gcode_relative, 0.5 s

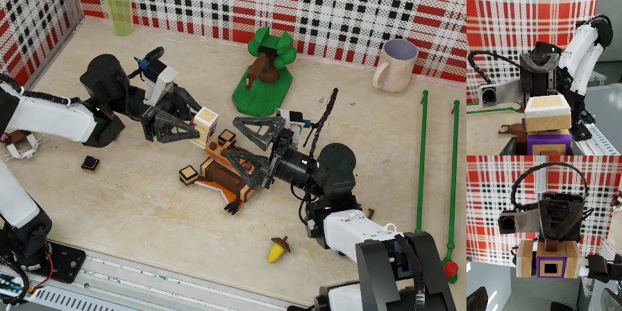R 188 -60 266, 16 97 17, 4 16 -99, 94. L 202 10 269, -21 -97 8, -98 22 1, 42. Camera -397 -216 952, 62 17 -77, 27 -96 0

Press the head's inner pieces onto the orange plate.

T1 G91 G1 X0.3 Y-0.1 Z-0.3 A0.0 B-0.1 C0.0 S94.4
T2 G91 G1 X0.6 Y0.0 Z0.0 A-0.2 B0.1 C0.0 S0.0
